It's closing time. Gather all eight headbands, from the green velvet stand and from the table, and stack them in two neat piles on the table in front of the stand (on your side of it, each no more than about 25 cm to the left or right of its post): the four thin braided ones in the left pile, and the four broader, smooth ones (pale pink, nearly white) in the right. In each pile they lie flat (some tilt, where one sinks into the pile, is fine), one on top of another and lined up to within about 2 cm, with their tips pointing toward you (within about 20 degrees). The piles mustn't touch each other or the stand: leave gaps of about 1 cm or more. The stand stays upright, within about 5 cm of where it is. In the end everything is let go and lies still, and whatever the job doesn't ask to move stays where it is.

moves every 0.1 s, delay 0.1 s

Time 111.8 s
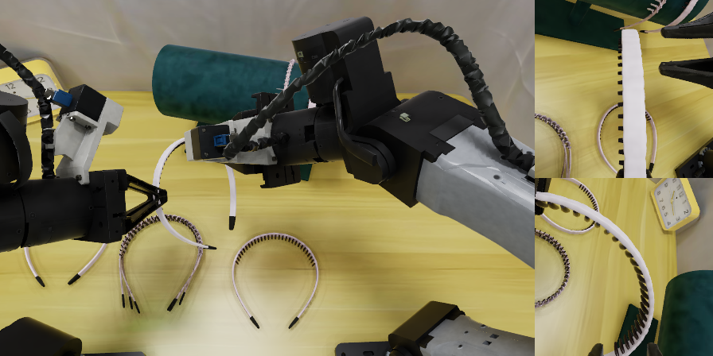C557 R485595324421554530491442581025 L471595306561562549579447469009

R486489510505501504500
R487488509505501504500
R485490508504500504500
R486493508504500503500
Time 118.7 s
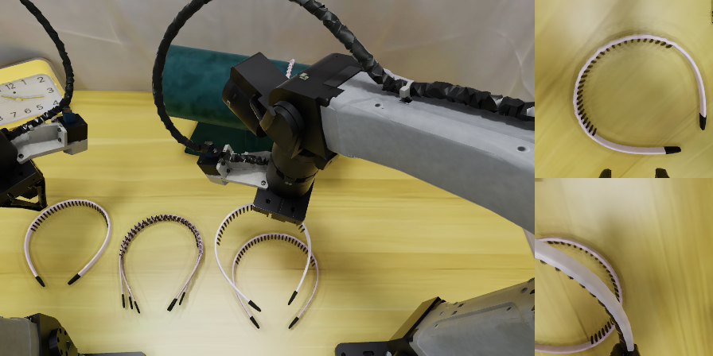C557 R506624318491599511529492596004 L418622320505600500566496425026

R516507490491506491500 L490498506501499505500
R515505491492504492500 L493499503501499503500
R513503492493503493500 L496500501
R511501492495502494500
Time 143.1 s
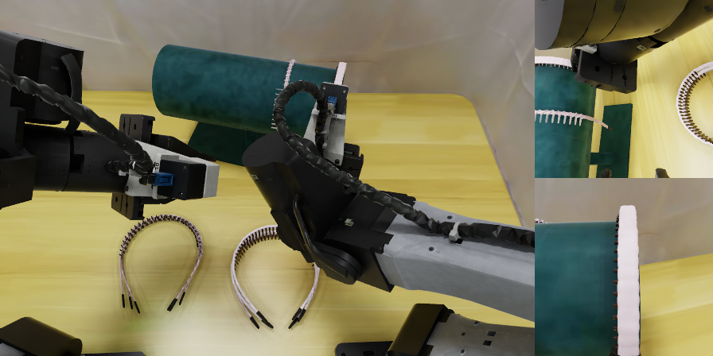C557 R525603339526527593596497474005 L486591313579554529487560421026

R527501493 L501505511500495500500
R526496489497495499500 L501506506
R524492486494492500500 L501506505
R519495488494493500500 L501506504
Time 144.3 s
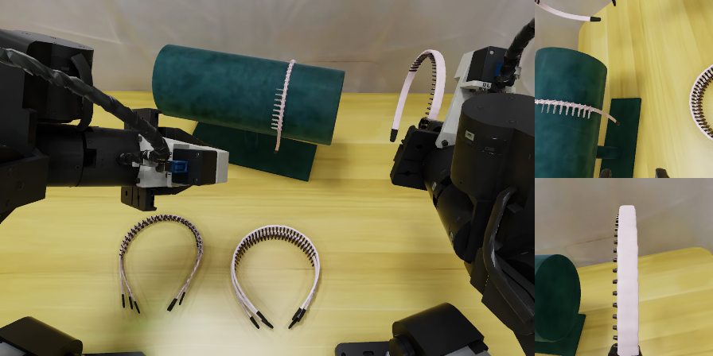C557 R550585326509541591599509486006 L486592317577554534492560421026

R480488471488479508500
R472488468489479509500
R464494466487477510500
R469494469489480509500
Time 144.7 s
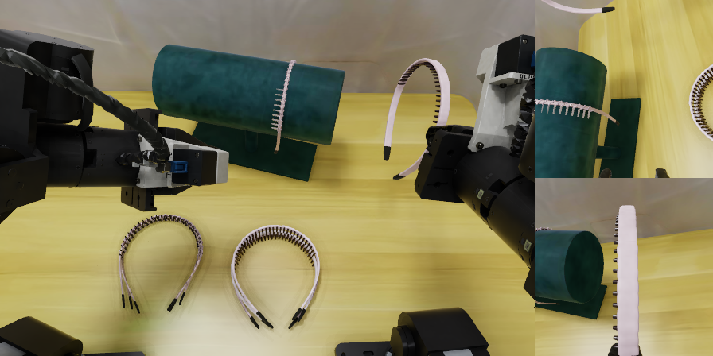C557 R547581318493551586599516499006 L486592317577554534492560421026

R466494470489481510500
R461500469487481511500
R468502476488485509500
R470506483488488510500
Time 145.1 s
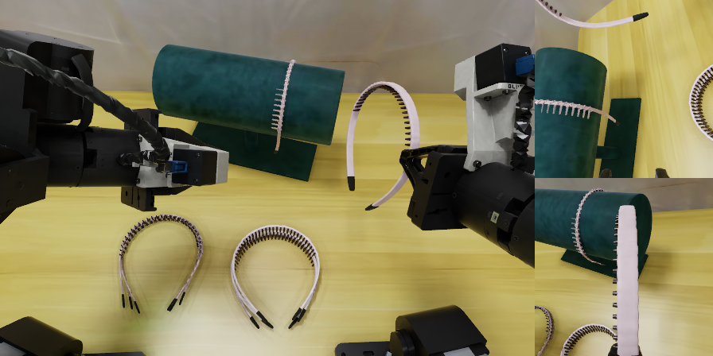C557 R536579308470558576595525519006 L486592317577554534492560421026

R473512491487492511500
R465519496486488512500
R464525501486487512500
R466524505488488512500
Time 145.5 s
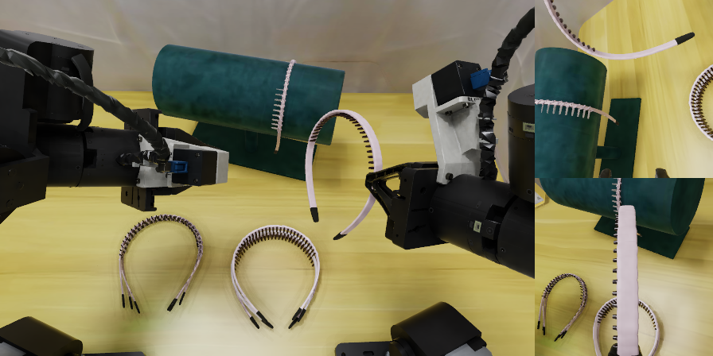C557 R529583305458563566591534526006 L486592317577554534492560421026

R468515507493489512500
R471507507496491511500
R475503507498492510500
R479501506499493509500
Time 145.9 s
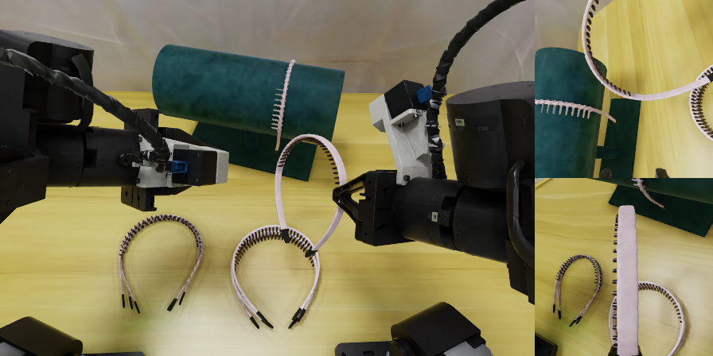C557 R521593306448568552585544528006 L486592317577554534492560421026

R481501505499493508500
R483501504499494507500
R484501504499494506500
R485502504499494506500
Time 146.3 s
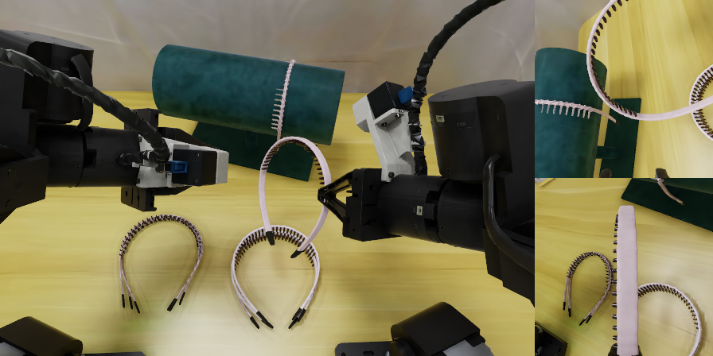C557 R517595307443566548582549530006 L486592317577554534492561421026

R485502503499495506500
R487500502500495505500
R489498502501496504500
R491496502501497504500
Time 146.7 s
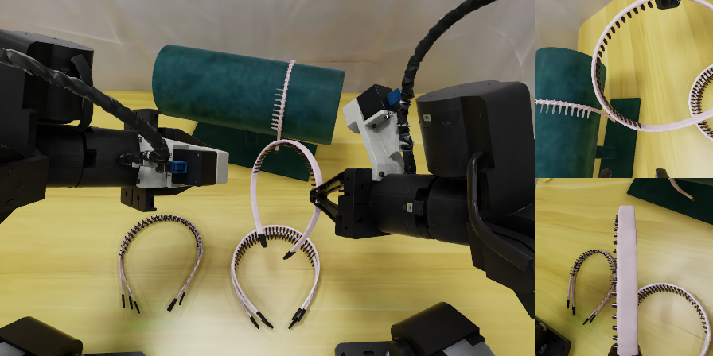C557 R515596308440566546580551531006 L486592317577554534492560421026

R492497501501497503500
R493498501500497503500
R493498500500497503500
R494498500500498503500
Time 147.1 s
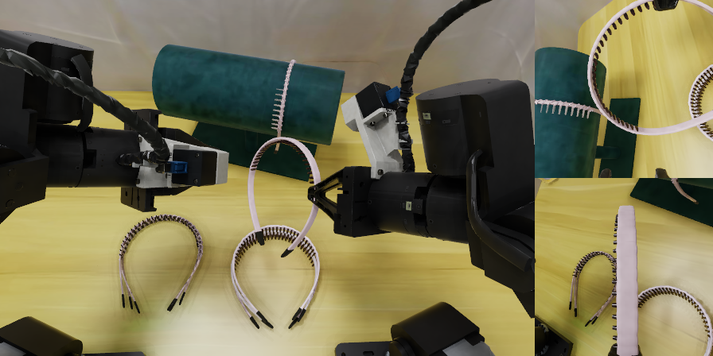C557 R515596308439565545579552532006 L486592317577554534492560421026

R496498500
R497498500
hold
hold
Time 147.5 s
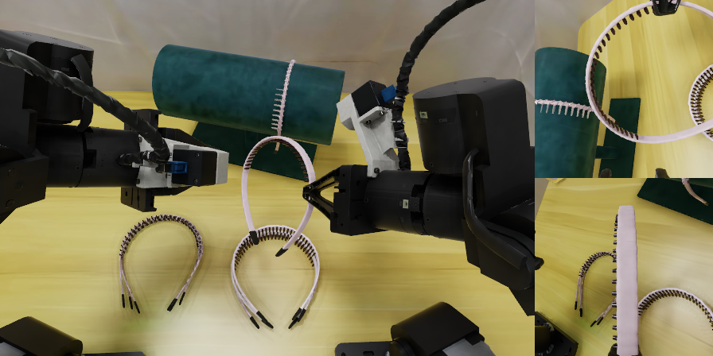C557 R513595308437564545578553534006 L486592317577554533492560421026

hold
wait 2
L512496509501500500500
L523493518502501500500
L524491521503500499500
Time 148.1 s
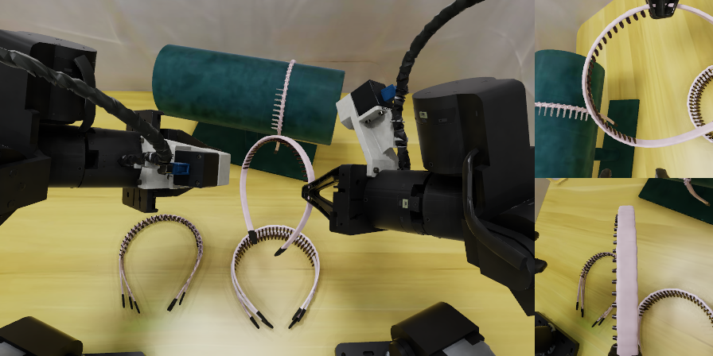C557 R513595308437563545577554534006 L488593316578555532490560420026

L525485529506498498500
L523484529507497498500
L521481526507497497500
L519486524506496497500
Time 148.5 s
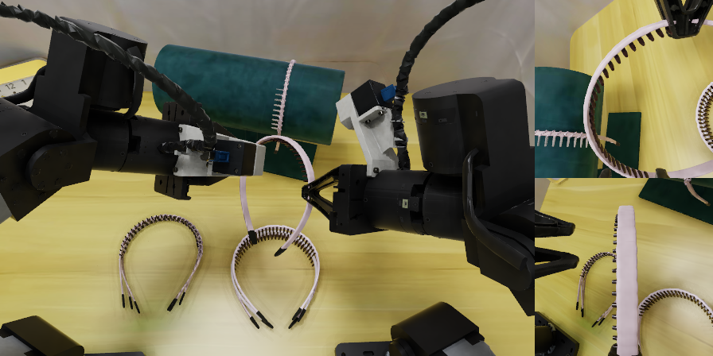C557 R513595308437563545577554534006 L496594321578556529487559420026

L516491521505496497500
L515494519504496497500
L510492517504496497500
L509492515504496498500
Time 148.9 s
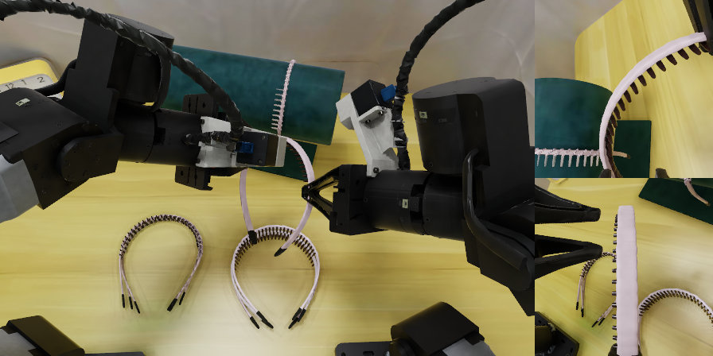C557 R513595308437563545577554534006 L500595324578555530487560421026

L508492514504497498500
L510495513503497498500
L509496514503497498500
L510495514503497498500
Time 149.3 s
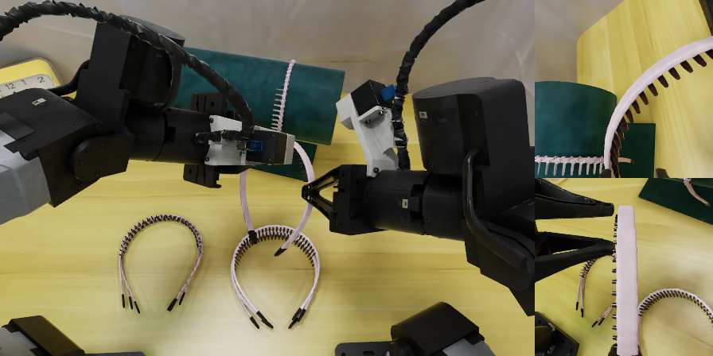C557 R513595308437563545577554533006 L502595325578555530488561422026

L509495513503497498500
L507494512503497498500
R498499498 L505493511503497498500
R498498498 L504492510503497498500
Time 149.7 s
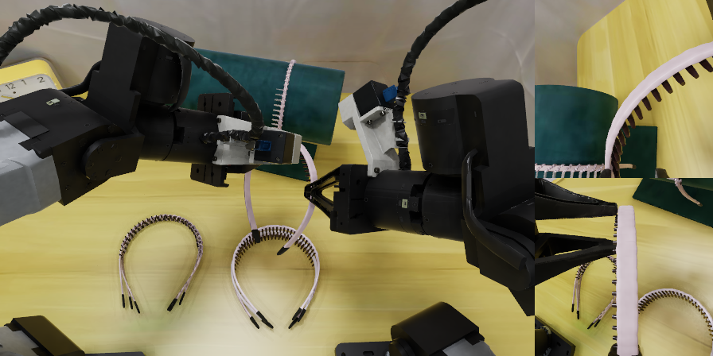C557 R514596309439564546579553532006 L504596326578555531488561422026

R498498498 L504492510503497498500
R498498498 L503493510503497498500
R498498498 L503493509503498498500
R497499497 L502493509503498498500
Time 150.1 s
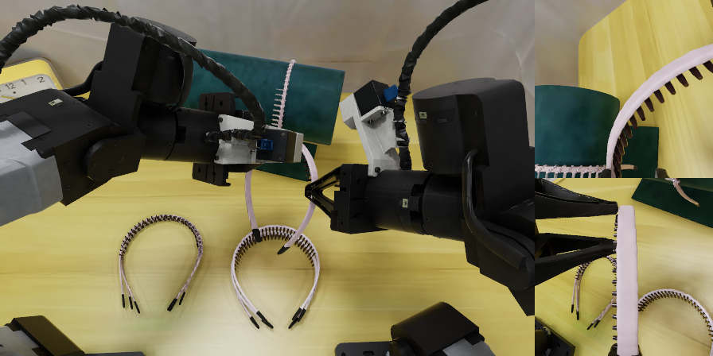C557 R514596309439564546579553531006 L504596326578555531488561422026

R497498497 L501493508503498498500
R497498497500497501500 L501493507502498499500
L500495502
R503501503501502498500 L499500498
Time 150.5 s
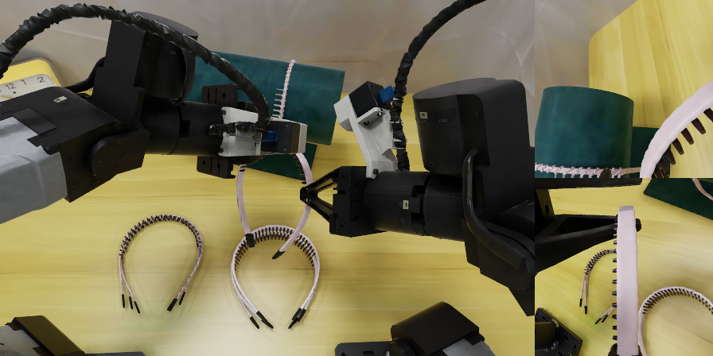C557 R512595307435563543576555535006 L505594329578552535491564424026

R504502503500503498500 L498502497
R504502503500503498500 L499502496
R504502503500503498500 L499502496
R504502502500503498500 L499502496
R503501502 L498503497
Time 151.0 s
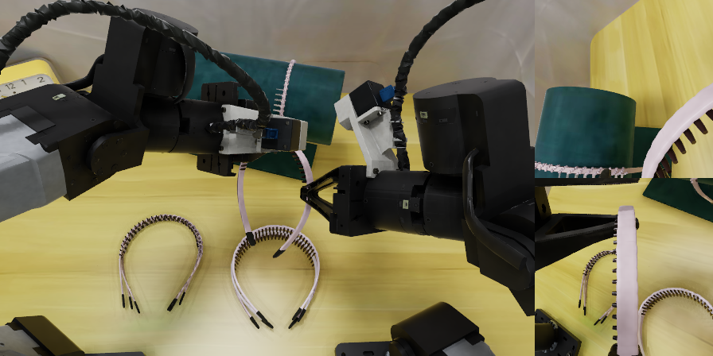C557 R513595308436563544577554535006 L505594329578552535491564424026

R502501501 L499503497
L499502497
L500501498
hold
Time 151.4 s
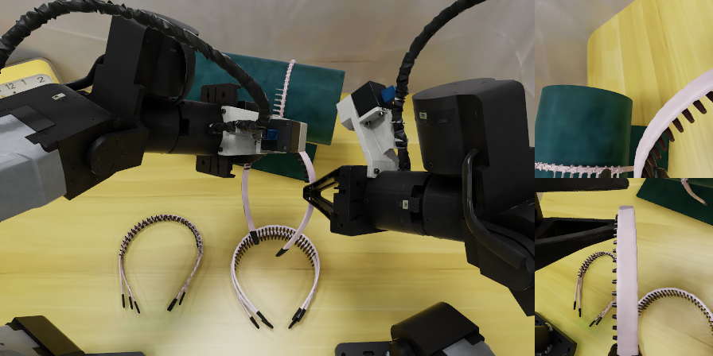C557 R514596308437564545578553533006 L505594329577553534491563423026

hold
hold
L500500499501501499495
L501500499501501499495
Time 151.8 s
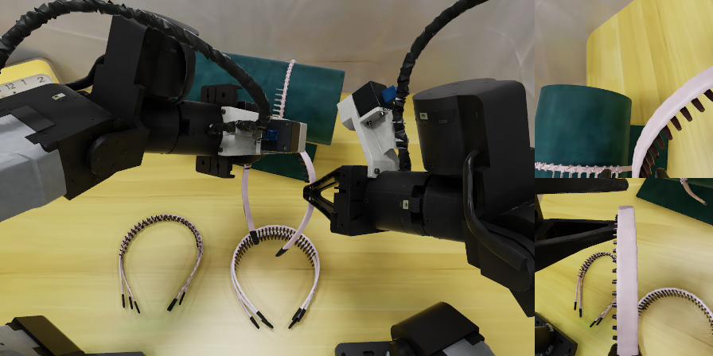C557 R514596308437564545578553533006 L505594329577553534491563423025

L501500499501501499490
L500501499501501500490
L500501500501500500491
L500501500501500500493
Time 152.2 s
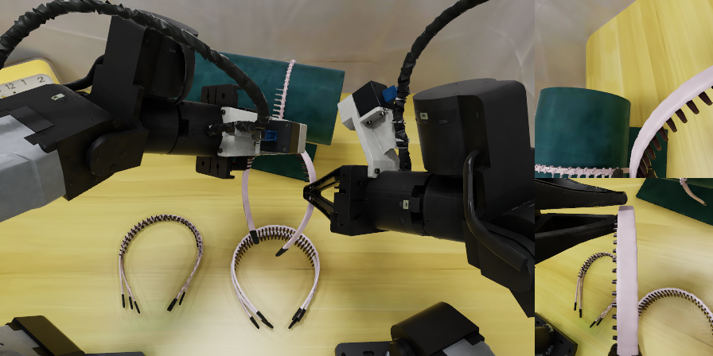C557 R514595308438564545578553533006 L505594328578553533490563423012

L500500501501499500495
L500499502501499500495
L499499503501499500495
L499500503501499500495
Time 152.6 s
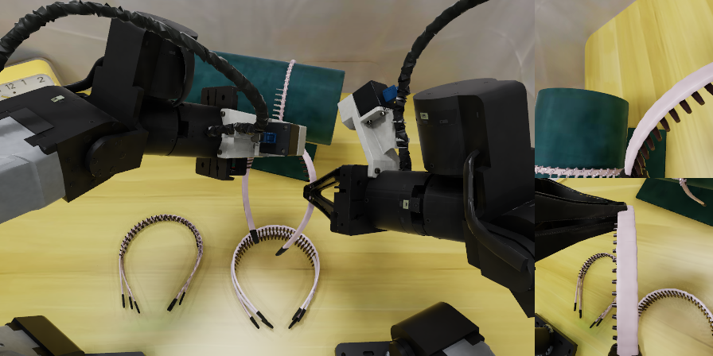C557 R514595308438564545578553533006 L505595328578553533490563423006

L500500502501499500505
hold
L500499502
L499500503
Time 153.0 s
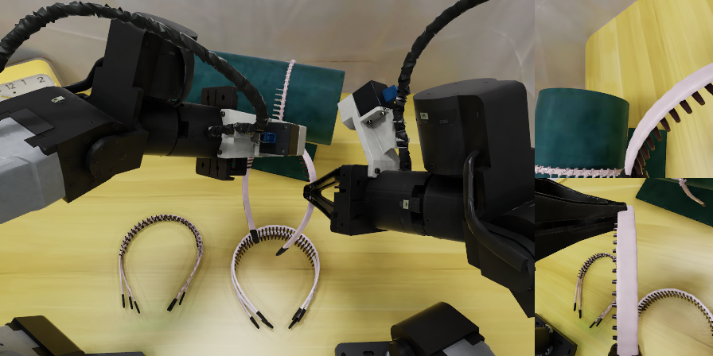C557 R514595308438564545578553533006 L505595328578553533490563423005

L499500502
hold
R499500499499499500526 L500499501
R499500499499499500526
R510491494500500499517
R522482490 L500502498
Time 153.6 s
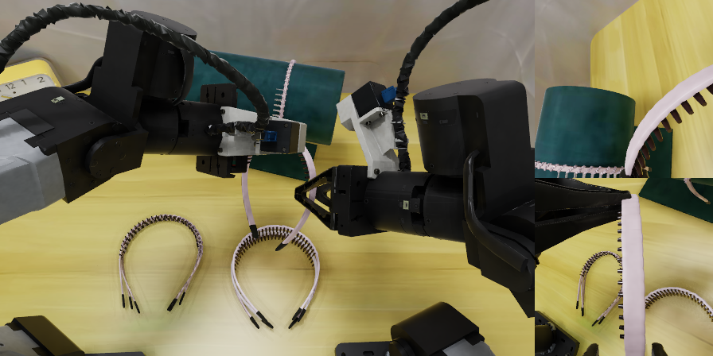C557 R513595308436564544577554534031 L505594329578552535491565424006

R526477488502502498500 L500502497
R528480491506504495500 L500509495494499506500
R527490492506505491500 L501515492490497512500
R529500500507509488500 L500520491486494518500
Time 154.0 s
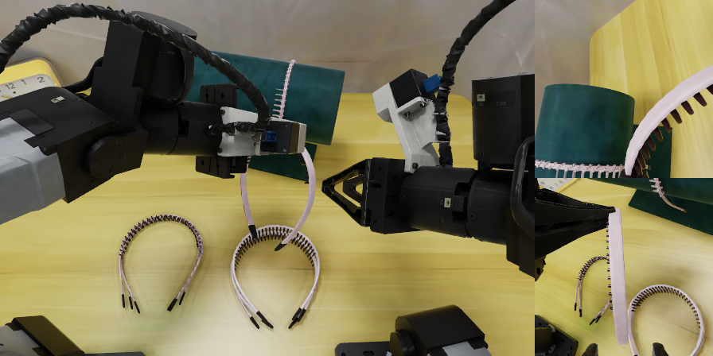C557 R521589306440563549580552530031 L505595329577554535490563423005

R531503508509513486500 L499523491484492520500
R532505514512515484500 L495527492483490522500
R535507519512518483500 L492531491482489523500
R538509523513521482500 L491531490482489524500
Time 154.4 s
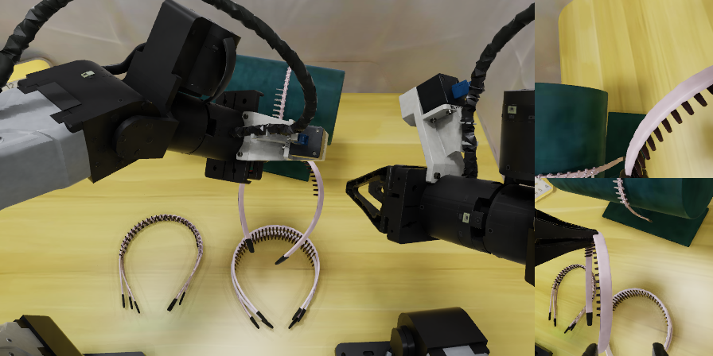C557 R527589306450565558586543526031 L507598326567567532485554418005

R540508526513522482500 L491529489482488524500
R540505527515523483500 L490528488482488524500
R541502529515524484500 L490527488482488524500
R541500528516524484500 L488527487483488525500
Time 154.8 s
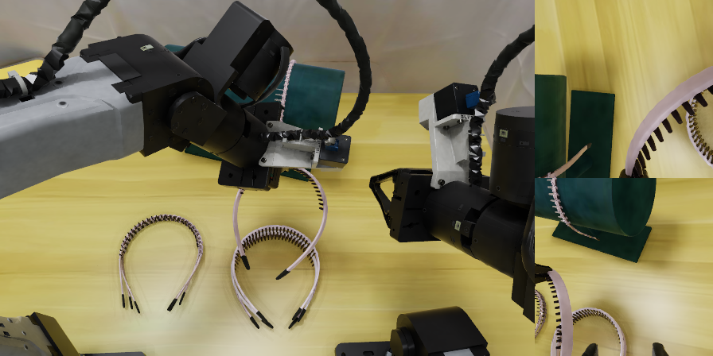C557 R537594311474565572596524513031 L508606324546586525482536409005

R541498528517525484500 L488527486483489525500
R532495522514520488500 L488520488487491519500
R531493520514519490500 L487518488487492518500
R531491519514519491500 L487515488488492517500
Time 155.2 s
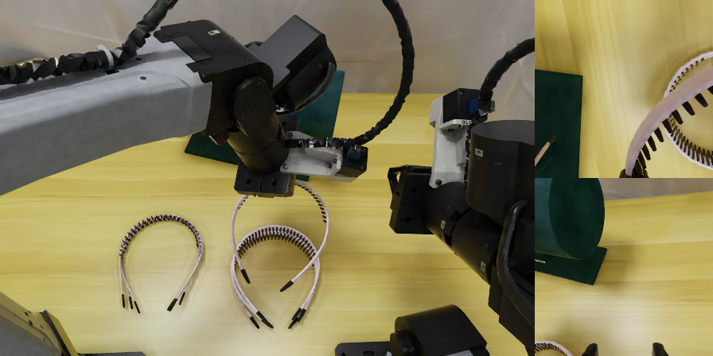C557 R545597317494560580599510500031 L507613322527595516484521404005

R530493518513518491500 L491515489488493516500
R523492514510514493500 L491513489491495513500
R521491512510513493500 L490512489491495512500
R519491511510512494500 L490509490492495512500
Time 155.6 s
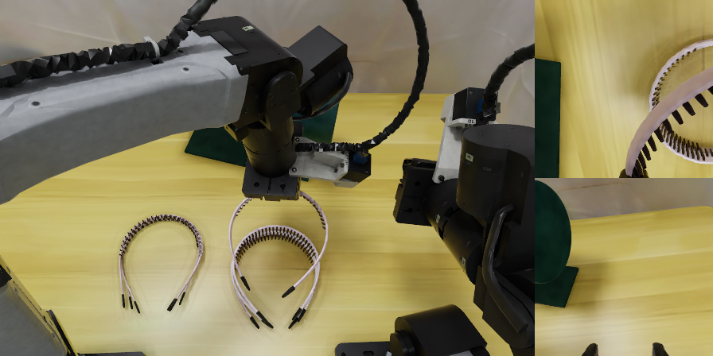C557 R551597320507554584599504489031 L507616321516598511487513402005

R519494510509511494500 L493508491492496511500
R518494509509511494500 L492509490492496511500
R518492509509510494500 L491510489492496511500
R518492509508510494500 L491509490492496511500
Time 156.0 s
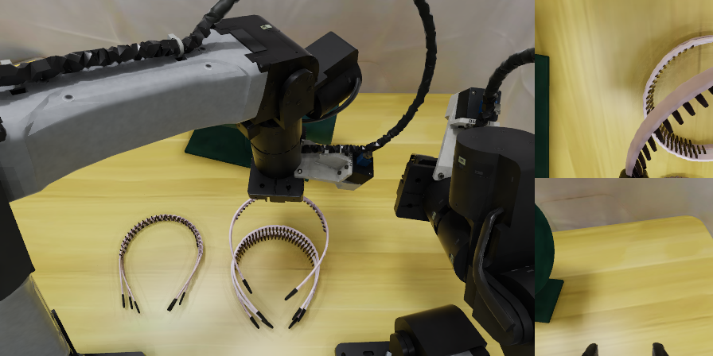C557 R554598322514550586599500484031 L507618321510599507489508401005

R516492508508509494500 L492508491493497511500
R514492506507508495500 L492506492494498509500
R512493504506507496500 L492505492495498507500
R511492503505506497500 L491503492496498506500
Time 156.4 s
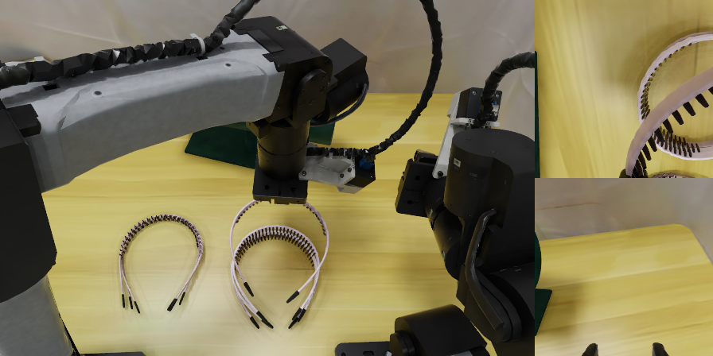C557 R556598324519546587598497480031 L507619320505600504490505401005

R509492503504506498500 L492503493496499506500
R509493502504505498500 L492503493496499506500
R507495502503504499500 L493503493496499506500
R505497501502503499500 L494503494496499505500
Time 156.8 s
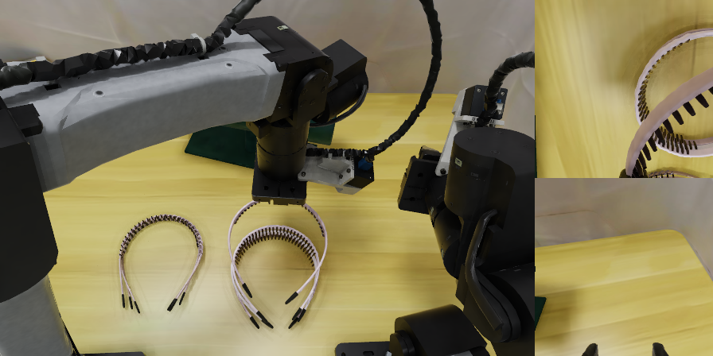C557 R557597324522544587597496478031 L506619320504600504491504401005

R503499500 L495502495497499503500
L497501497
hold
hold
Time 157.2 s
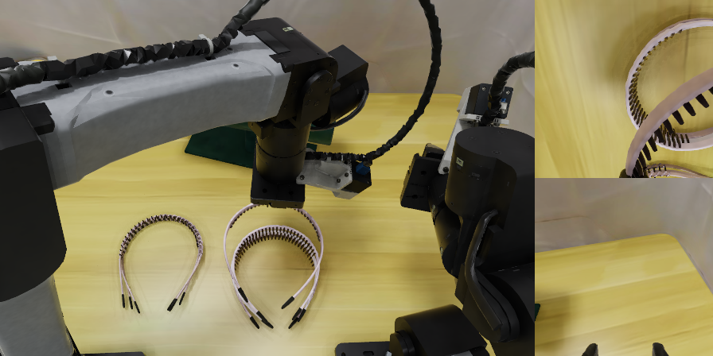C557 R558596324525542587597496475031 L505620318500600501492501400005

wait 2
L503513500
L505524500
L505525500
L506528499
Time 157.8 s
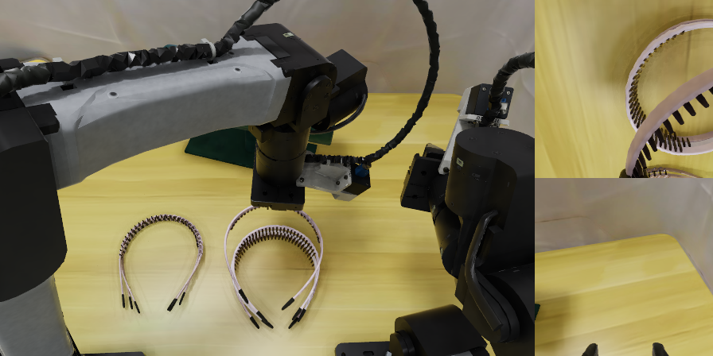C557 R558596324525542587597496475031 L505623318499600500492500400005

L507525500
L506524500
L505522500501500499500
L504520500
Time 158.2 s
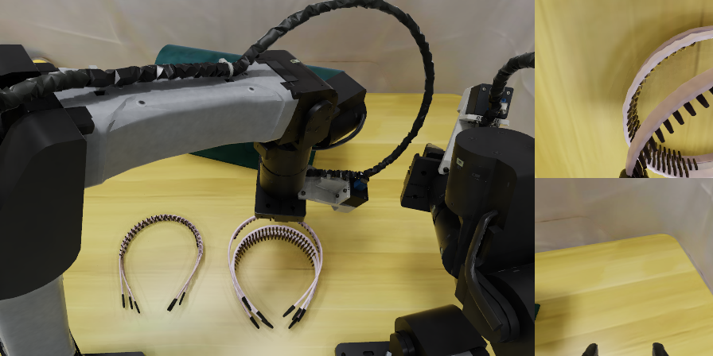C557 R558596324525542587597496475031 L506629318499600500492500400005

L503517500
L502514500
L501513500
L501514500
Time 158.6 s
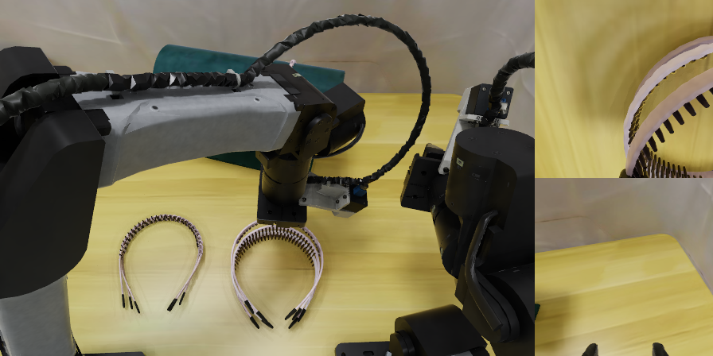C557 R558596324525542587597496475031 L507633318500600501492501400005

L500515499
L500515499
L500512499
L500509499
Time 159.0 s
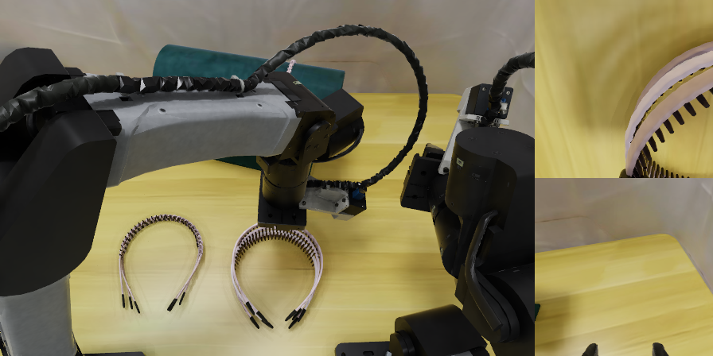C557 R558596324525542587597496475031 L507635318500600501492501400005

L499507499
L499507499
L499505499
L500503500
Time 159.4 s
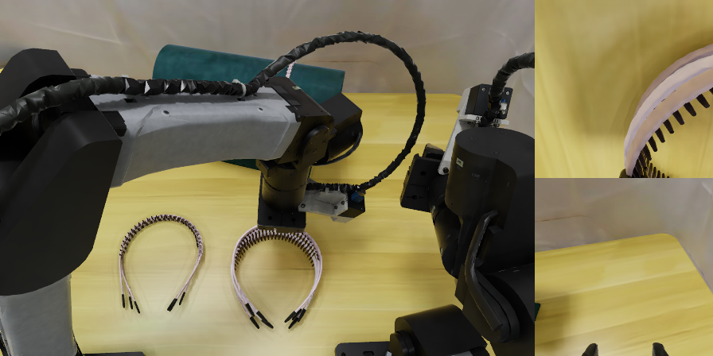C557 R558596324525542587597496475031 L507637318500600501492501400005

hold
hold
hold
L499500500500500500521
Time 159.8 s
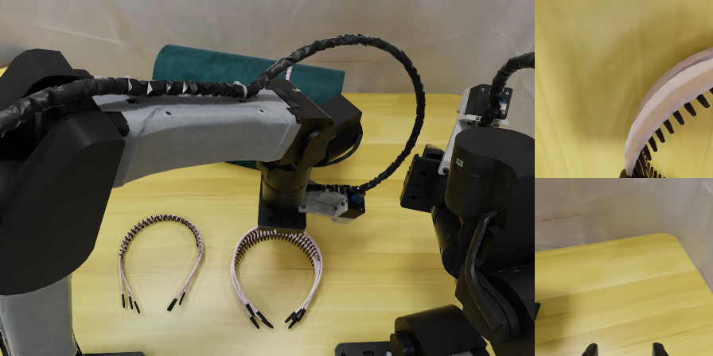C557 R558596324525542587597496475031 L507637318500600501492501400005

L499499500500500500521
L498484499500499500514
L497469500
L497466500
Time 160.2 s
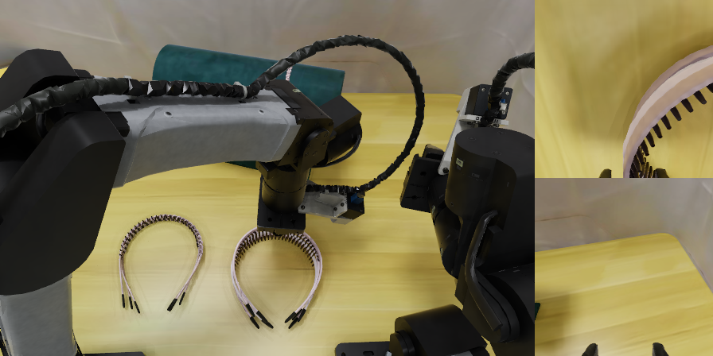C557 R558596324525542587597496475031 L506637317499600500492500400026

L487461502503493497500
L474461501504487496500
L461462501505482495500
L454466503506478494500
